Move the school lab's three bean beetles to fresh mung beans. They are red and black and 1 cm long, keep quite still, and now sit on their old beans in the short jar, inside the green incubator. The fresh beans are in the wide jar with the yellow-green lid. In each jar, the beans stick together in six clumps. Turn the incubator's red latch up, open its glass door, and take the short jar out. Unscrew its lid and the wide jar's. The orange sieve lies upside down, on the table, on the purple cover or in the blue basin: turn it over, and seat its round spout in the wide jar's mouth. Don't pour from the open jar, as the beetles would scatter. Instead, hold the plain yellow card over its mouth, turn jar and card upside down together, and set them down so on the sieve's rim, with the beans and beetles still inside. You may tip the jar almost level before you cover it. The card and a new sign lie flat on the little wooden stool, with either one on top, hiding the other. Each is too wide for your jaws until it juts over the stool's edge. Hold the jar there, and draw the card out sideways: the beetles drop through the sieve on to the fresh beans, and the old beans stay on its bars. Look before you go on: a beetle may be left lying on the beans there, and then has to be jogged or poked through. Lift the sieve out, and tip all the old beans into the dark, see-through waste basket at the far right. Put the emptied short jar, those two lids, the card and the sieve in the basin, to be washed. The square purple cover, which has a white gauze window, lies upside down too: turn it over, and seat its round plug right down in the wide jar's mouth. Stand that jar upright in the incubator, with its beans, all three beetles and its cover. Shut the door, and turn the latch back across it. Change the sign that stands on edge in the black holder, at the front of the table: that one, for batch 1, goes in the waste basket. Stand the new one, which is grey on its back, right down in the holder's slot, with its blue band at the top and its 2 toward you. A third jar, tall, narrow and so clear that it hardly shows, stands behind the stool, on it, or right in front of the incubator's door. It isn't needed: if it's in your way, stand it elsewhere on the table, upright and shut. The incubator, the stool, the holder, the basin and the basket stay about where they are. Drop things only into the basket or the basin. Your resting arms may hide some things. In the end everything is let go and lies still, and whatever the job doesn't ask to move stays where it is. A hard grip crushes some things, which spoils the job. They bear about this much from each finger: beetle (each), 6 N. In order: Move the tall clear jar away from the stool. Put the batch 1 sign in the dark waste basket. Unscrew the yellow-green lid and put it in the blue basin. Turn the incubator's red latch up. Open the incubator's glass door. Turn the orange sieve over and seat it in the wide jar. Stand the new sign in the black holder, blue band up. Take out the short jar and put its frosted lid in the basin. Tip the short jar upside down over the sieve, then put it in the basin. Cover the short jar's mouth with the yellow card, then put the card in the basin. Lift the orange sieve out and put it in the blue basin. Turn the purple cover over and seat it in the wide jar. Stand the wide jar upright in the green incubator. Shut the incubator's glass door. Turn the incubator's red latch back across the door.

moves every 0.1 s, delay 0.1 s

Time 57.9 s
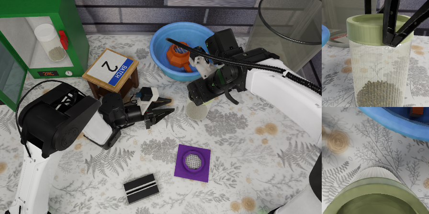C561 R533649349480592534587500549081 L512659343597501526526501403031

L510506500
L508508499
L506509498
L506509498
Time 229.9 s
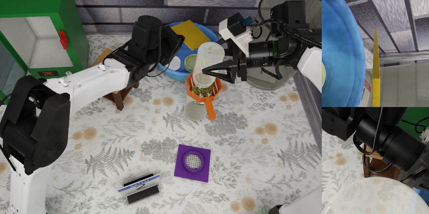C561 R528610346408535517518500598063 L519628387562533572539408508004

R500493503 L502532515495493515498
R500496503 L500535509496495510498
R500497503 L498535505497496507498
R500497503 L500532505498497504498
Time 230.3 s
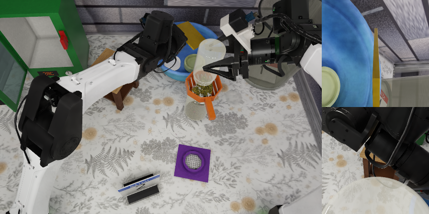C561 R528608346408535517518499598063 L521632391554541573549414512004

R500498503 L501533504499498503498
R500499504 L502533504499498503498
R499499504 L502531504499498502498
R499498504 L503527505
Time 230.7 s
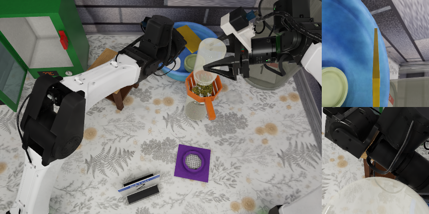C561 R528607346408536516518500598063 L520637391553542573551415513004

R500497504500500500490 L501523505
R500496503501500500490 L499521505
R500496503 L499520504
R500496503 L499519504499497501498
